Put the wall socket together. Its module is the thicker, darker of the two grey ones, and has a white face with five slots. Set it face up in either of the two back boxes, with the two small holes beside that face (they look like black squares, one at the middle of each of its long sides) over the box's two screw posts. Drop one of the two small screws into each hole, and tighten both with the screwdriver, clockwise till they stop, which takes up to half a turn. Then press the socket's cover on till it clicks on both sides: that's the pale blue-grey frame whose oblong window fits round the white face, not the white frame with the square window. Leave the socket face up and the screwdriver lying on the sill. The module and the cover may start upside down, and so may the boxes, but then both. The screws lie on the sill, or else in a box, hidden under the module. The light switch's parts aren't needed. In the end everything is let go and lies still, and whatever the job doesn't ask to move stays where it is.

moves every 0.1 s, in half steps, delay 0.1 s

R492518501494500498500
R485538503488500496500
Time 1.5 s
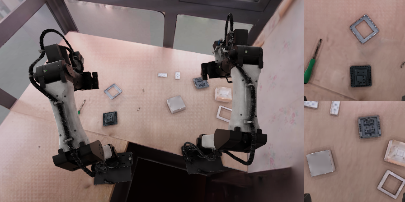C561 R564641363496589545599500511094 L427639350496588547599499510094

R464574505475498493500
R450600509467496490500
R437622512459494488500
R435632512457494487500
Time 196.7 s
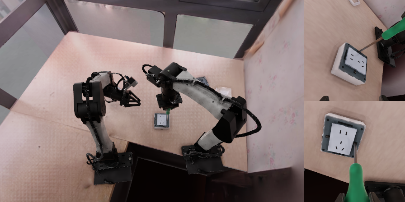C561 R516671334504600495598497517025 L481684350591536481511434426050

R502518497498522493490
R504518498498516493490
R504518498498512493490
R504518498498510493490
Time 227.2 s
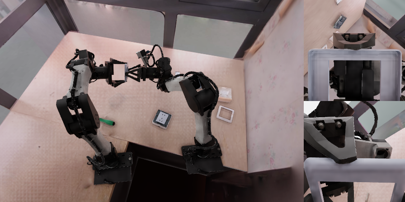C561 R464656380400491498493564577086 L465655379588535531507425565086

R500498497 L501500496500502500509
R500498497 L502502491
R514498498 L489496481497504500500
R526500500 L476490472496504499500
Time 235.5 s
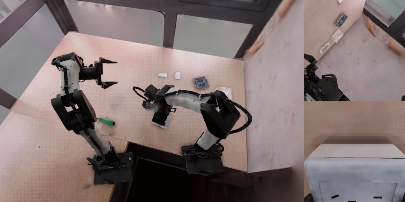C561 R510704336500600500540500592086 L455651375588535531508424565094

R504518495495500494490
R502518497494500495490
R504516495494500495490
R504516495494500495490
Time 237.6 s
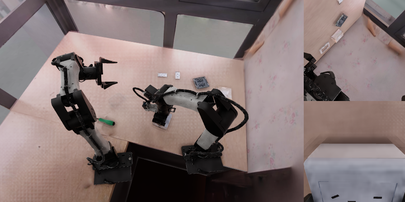C561 R511706336503600497540502592093 L455651375588535531508424565094

R500494500
R498474503508500509500
R498458503512500514500
R495436504518500522500
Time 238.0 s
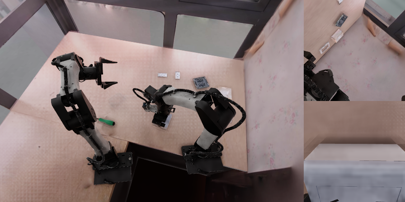C561 R511707336504600496540502592093 L455651375588535531508424565094

R494420505524500528500
R498406503528500532500
R501400498530500536500
R506412495527500531500
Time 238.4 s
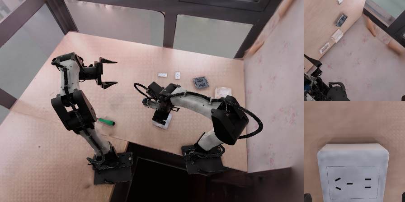C561 R509695338490599509540496592093 L455651375588535531508424565094

R508426493524500528500
R509458492513498515500
R506480492507498508500
R505490494504498505500
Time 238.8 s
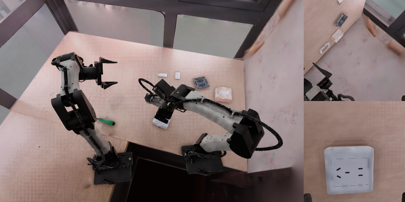C561 R510685337479596519541491591093 L455651375588535531508424565094

R505492494504500505500
R504492495504500505500
R504490495504500505500
R500488497504500505500
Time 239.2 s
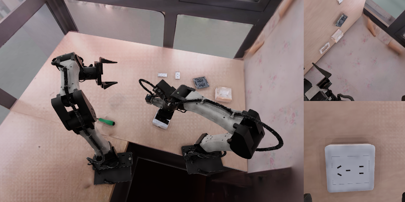C561 R510685337479596519541491591093 L455651375588535531508424565094

R500490497
R498496499
hold
hold
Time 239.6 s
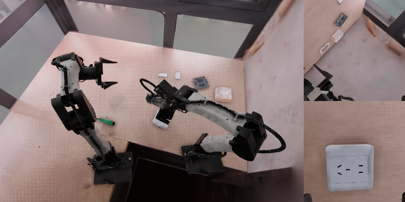C561 R510684337477595520541491591093 L455651375588535531508424565094

hold
hold
hold
hold
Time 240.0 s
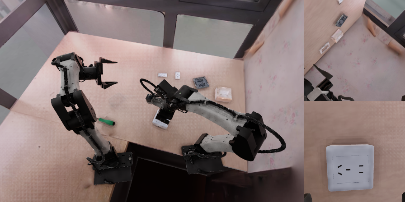C561 R510684337477595520541491591093 L455651375588535531508424565094

hold
hold
hold
hold
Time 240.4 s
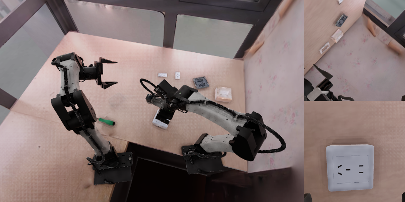C561 R510684337477595520541491591093 L455651375588535531508424565094

hold
hold
hold
hold
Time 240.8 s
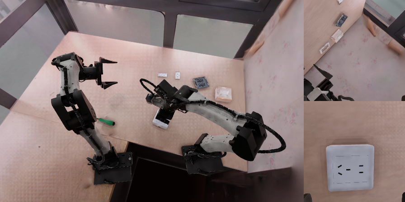C561 R510684337477595520541491591093 L455651375588535531508424565094

done
